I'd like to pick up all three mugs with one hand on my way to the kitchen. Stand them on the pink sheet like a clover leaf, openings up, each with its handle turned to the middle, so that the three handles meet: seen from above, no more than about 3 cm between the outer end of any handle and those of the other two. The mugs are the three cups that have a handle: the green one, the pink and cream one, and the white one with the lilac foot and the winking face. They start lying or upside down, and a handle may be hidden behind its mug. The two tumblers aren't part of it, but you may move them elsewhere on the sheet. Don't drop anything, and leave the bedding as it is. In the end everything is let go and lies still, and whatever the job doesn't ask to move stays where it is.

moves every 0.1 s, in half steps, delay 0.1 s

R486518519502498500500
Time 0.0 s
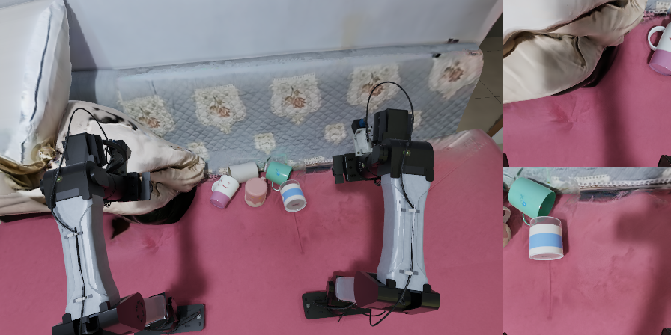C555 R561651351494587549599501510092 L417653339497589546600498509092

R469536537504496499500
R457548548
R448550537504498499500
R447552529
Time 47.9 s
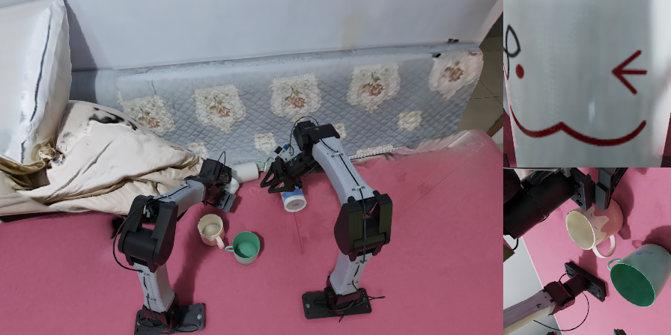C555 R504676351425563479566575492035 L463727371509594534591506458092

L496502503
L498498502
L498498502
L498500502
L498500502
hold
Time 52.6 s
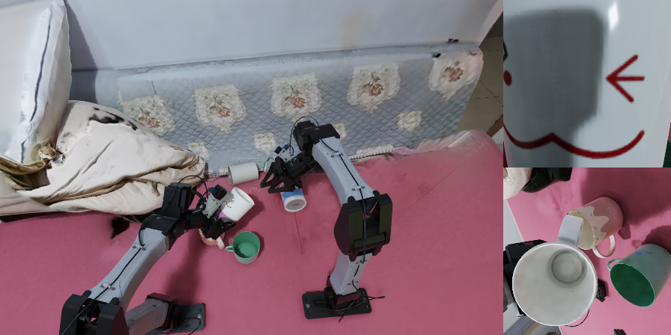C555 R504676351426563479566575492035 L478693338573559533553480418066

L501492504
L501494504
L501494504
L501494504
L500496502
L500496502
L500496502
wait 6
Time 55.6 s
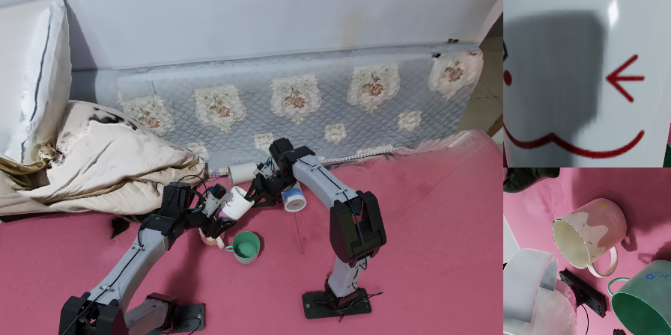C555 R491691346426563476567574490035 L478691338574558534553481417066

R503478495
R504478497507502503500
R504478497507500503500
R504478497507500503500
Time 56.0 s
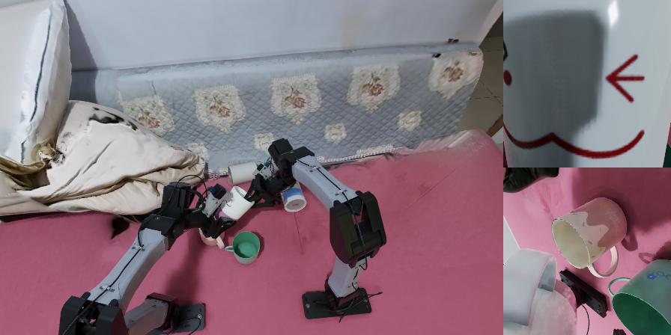C555 R490691346426563476567574489035 L478691338574558534553481417066

R502480498
R502486498504500501465
R502492500502500500465
R500498500500500500488
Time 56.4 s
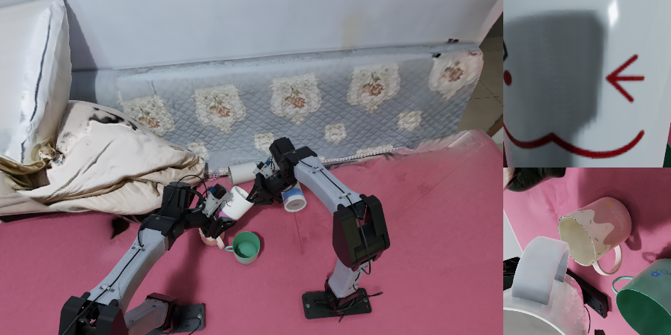C555 R491688346426563478566575491010 L478691338574558534553481417066

R500500502500500500494
R500500500500500500494
R500500500500500500494
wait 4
L500500500498498500525
L500500500498498500525
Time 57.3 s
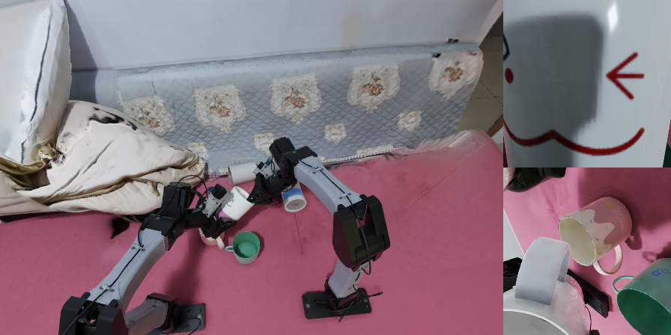C555 R491688346426563478566574491007 L478691338574558534553481417068

L500500500498498500522
hold
L500504498
hold
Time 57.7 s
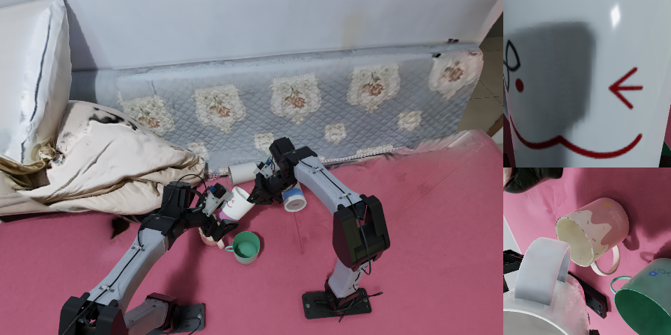C555 R491689346426564478567574491006 L478691338574558534553481418091

hold
L489496494
L478488490
L472478491
L472470493508504500500
L473468489510506498500
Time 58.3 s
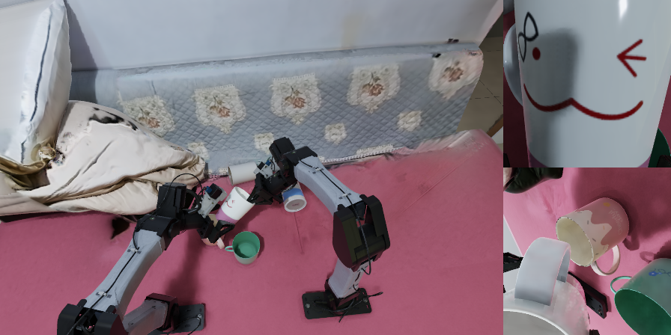C555 R491689346426564478567574491006 L475690337572560534556478420091

L473468487510508498500
L461454489512502500500
L452442493514498499500
L463450499514498499500
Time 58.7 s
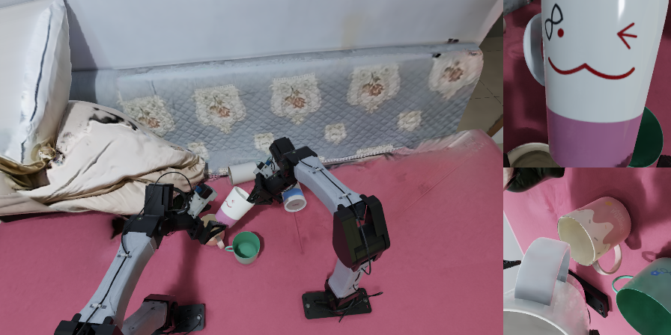C555 R491688346426563478566574490006 L468685334571561536558478422091

L463448509517492503500
L456448513515482505500
L454450515516480507500
R484506481499498484494 L449448518516472509500
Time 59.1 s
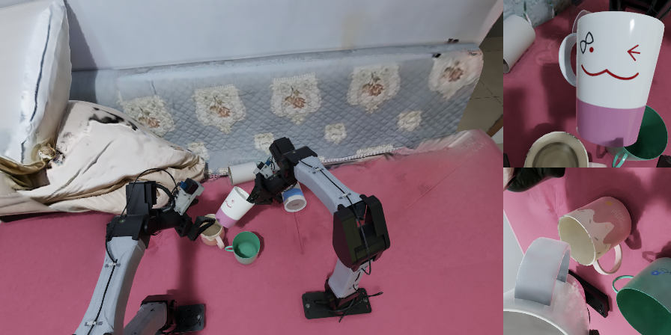C555 R491688346426563478566574490006 L462677335568559544563483424091

R467512460498498470494 L443452522512466510500
R468512464498500470494 L453466518507470507500
R469496466507506464494 L450462516507468505500
R469480467516512460494 L446460517507464505500
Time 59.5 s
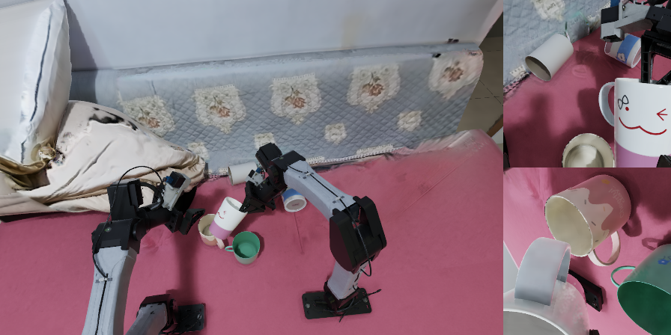C555 R486691339433568472572569493006 L454668338558556559574494433091

R471472475520512465494 L452462516507466503500
R471462475524516469494 L451458512509466502500
R474462475528522466494 L447456511511464502500
R476464472528522468494 L449458510511466502500
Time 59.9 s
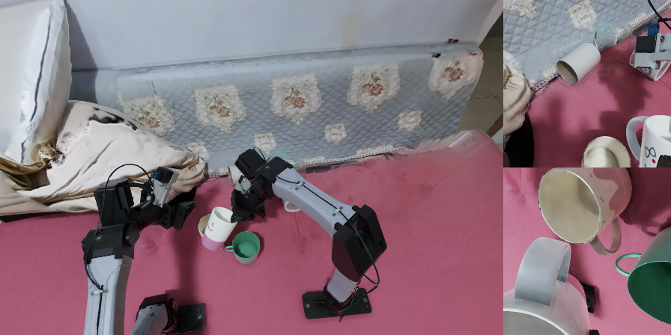C555 R480689330445580476582557498006 L448661339548554570583497445091

R476462470531528471494 L448452506513464502500
R478462470535534471494 L444448503512460500500
R483468479531534473494 L449454502510464500500
R485476478533538473494 L446448495512462500500
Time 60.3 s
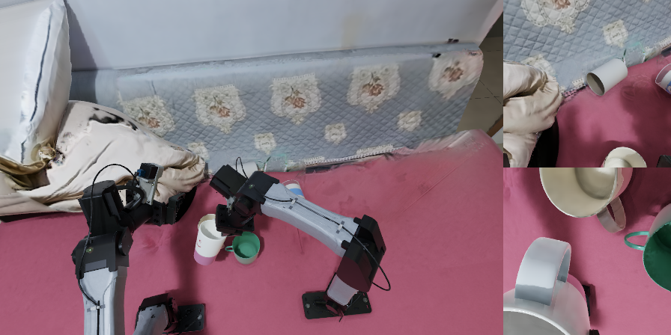C555 R473685317459590488591542501006 L440652339533547582592502462091

R488484480535542472494 L441444489514460499500
R489490488532536477494 L447454490512466500500
R487508488536538474494 L465474497506476499500
R487530486538540468494 L478494504500486498500
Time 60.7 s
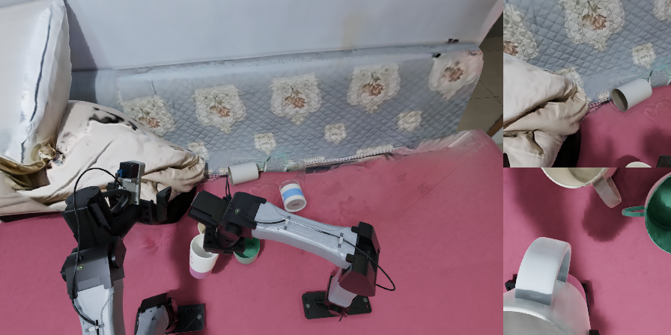C555 R471683308470595502595530498006 L434642337519540590597505478091

R488552480542538463494 L485504507498492498500
R489558488542536467494 L487506507498494500500
R493544507540532476494 L489504506
R494536520536526485494 L489504506
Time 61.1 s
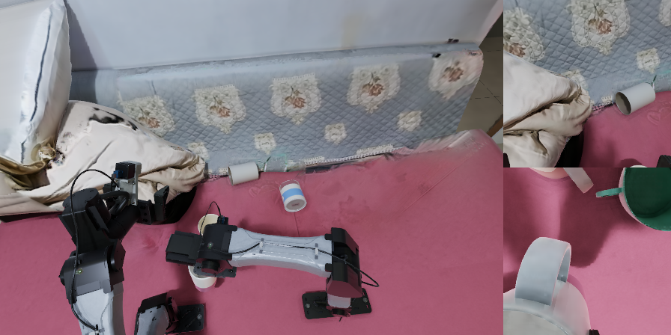C555 R471692298491598516599511492006 L433641336516539591598504481091

R493530526531520492494 L491504506
R495530526525516493494 L493504506
R498536523523512491494 L495502503
R504542520520510490494
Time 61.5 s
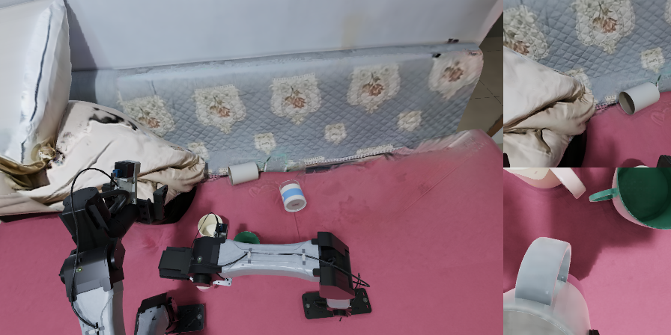C555 R470695298495597524599509486006 L432642337514540591598504482091

R506540519520510488494
R506536519520508488494
R504534520518508490494
R506534519518508490494
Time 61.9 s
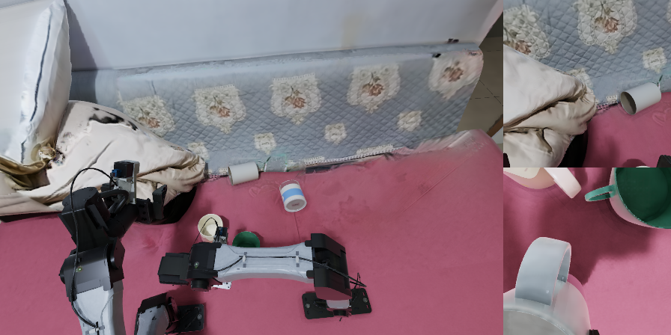C555 R470699297498597526599506485006 L431642337514540591598504483091

R506534519518508490494
R504528522518506490494
R504522522519506492494
R504518522517506493494
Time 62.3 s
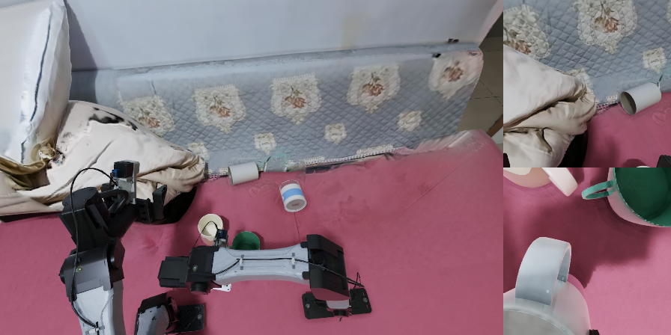C555 R470702297499596527599505484006 L431642337514540591598504483091

R504516522517506493495
R504516522517506493494
R504516522517506493495
R504512520515504493494
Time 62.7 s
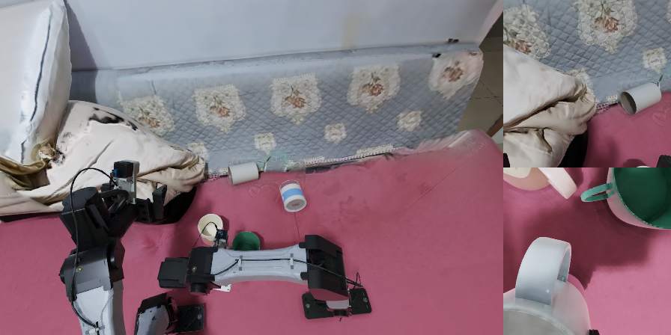C555 R470702297500596528599505484006 L431642337514540591598504483091

R503506516511504496494
R502500512508502498494
R501498506
hold
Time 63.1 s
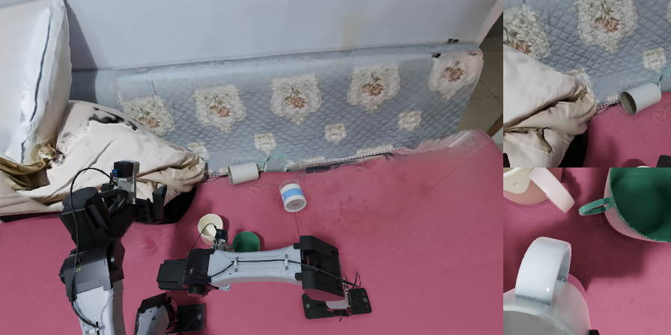C555 R470704300503594533598504482006 L431642337514540591598504483091

hold
hold
hold
R503512505498502500495
R505522513496504503495
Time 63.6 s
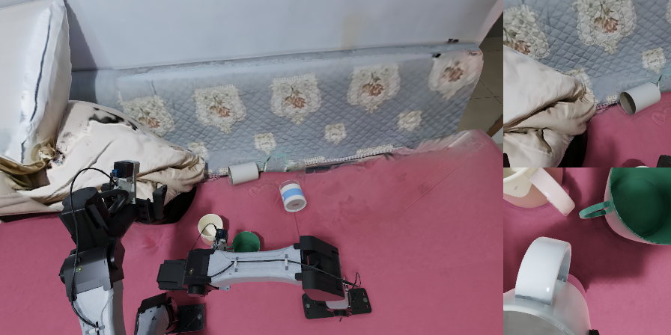C555 R470704300503594534598504482006 L431642337514540591598504483091

R505518513
R503510514
R501508516497504505495
R501510516497504505495
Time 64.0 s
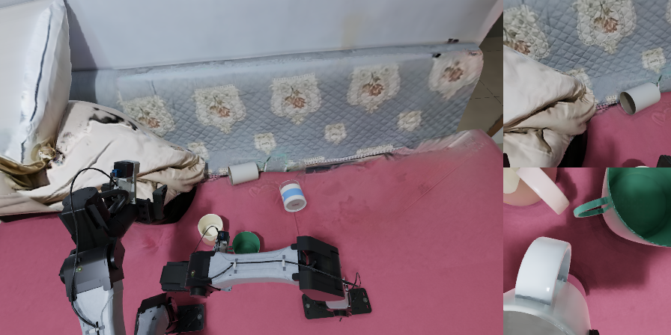C555 R471708300503594534598503481006 L431642337514540591598504483091

R502510512496504503495
R500506510
R498506509
R500510508
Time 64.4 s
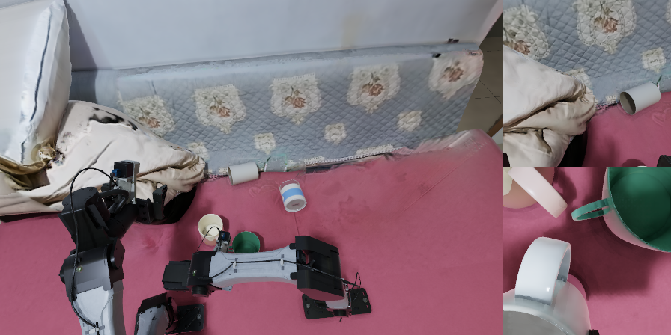C555 R471710301503594534598504481006 L431642337514540591598504483091

R500510508
R502510508
R502510508
R504508507
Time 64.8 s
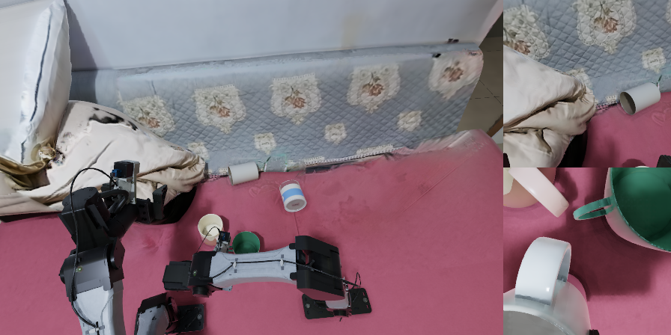C555 R471711301502594535598505481006 L431642337514540591598504483091

R504508507
R502508508
R502508508
R502508508
R502508508
R501506506496502501527
R500502502496502501527
R501500504496502501520
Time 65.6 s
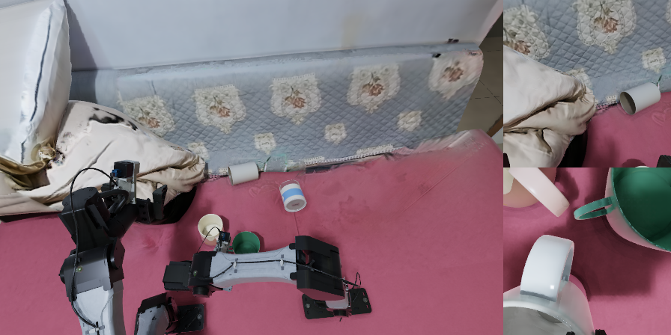C555 R471711301502594535598505481022 L431642337514540591598504483091

R500498502
hold
hold
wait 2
R500478502
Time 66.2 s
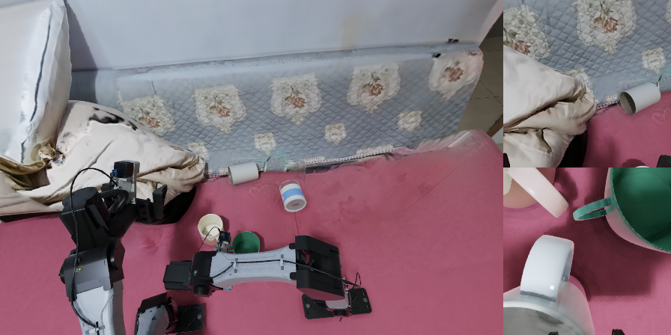C555 R471711301502594534598505480033 L431642337514540591598504483091

R500456500
R494432499
R478410500500500510500
R485386509497498517500
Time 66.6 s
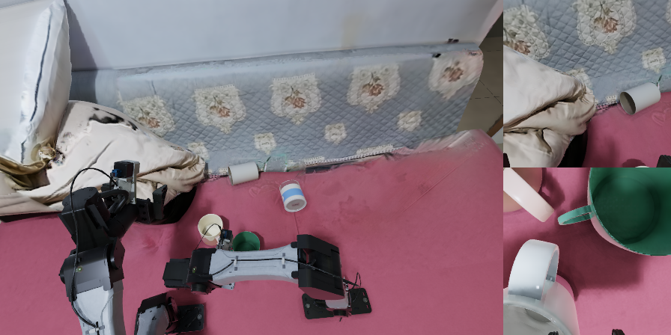C555 R474708301507594533598500480033 L431642337514540591598504483091

R495370517492494522500
R520364537486490531500
R535360552482484540500
R557368558482478542500
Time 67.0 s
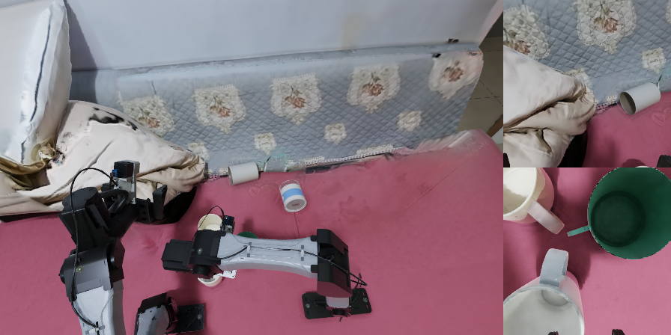C555 R476691306501596529597506478033 L431642337514540591598504483091

R568382556484474542500
R579400549488472541500
R588416541491470538500
R590422533500470539500
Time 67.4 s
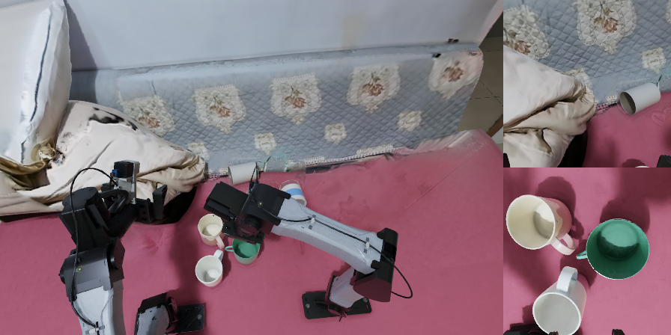C555 R489673319478595522594527479033 L431642337514540591598504483091

R589422527508470541500
R589420515518472541500
R589418507527474542500
R577420489536472538500
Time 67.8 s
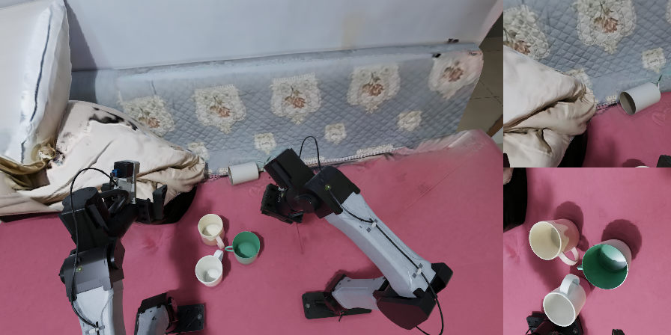C555 R505662327461589524588543482033 L431642337514540591598504483091

R567422476541472533500
R531446473531472522500
R504470477519474513500
R486492482507478505500
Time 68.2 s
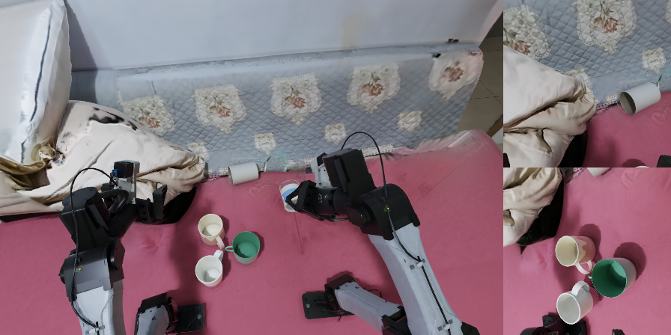C555 R520650327446575539580560495033 L431642337514540591598504483091

R488498490502486502500
R492498491500490502500
R492496491501490504500
R494496493500492502500
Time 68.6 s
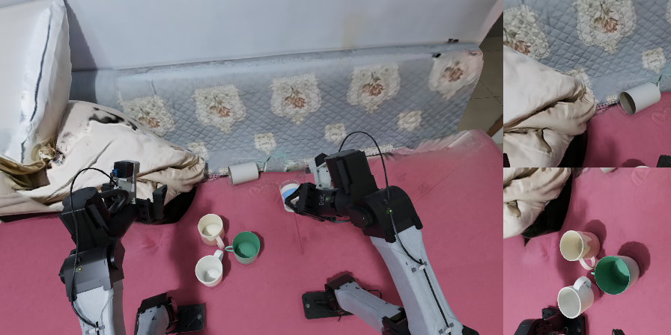C555 R519649326442573537579561503033 L431642337514540591598504483091

R497498496
hold
hold
hold
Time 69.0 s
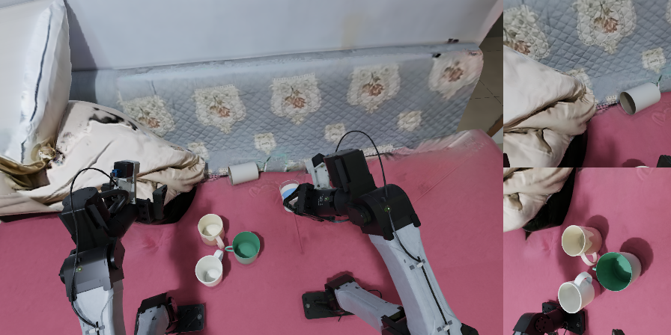C555 R518649325441573534579562504033 L431642337514540591598504483091

hold
hold
hold
hold
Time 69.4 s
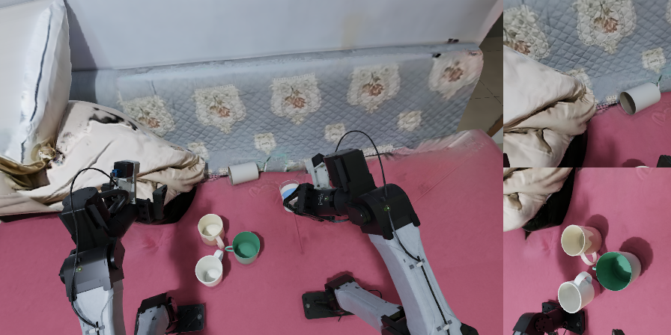C555 R518649325441573534579562504033 L431642337514540591598504483091

hold
hold
hold
hold
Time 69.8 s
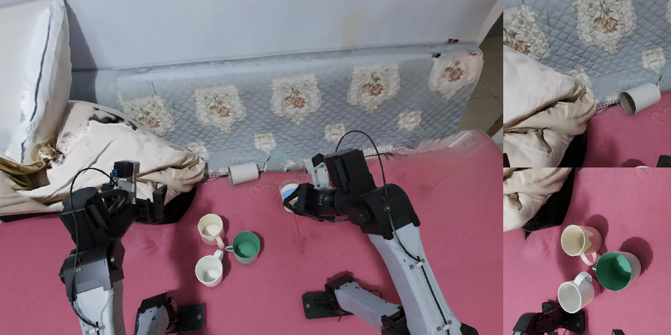C555 R518649325441573534579562504033 L431642337514540591598504483091

hold
hold
hold
hold
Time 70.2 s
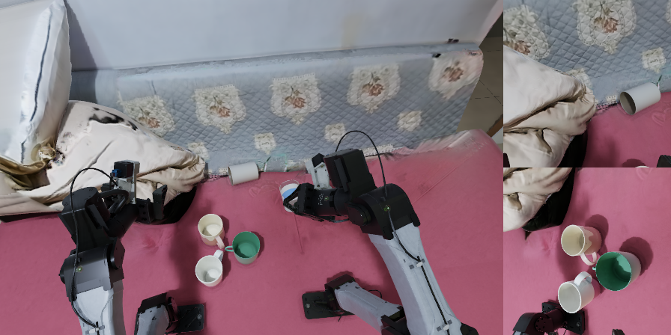C555 R518649325441573534579562504033 L431642337514540591598504483091

done
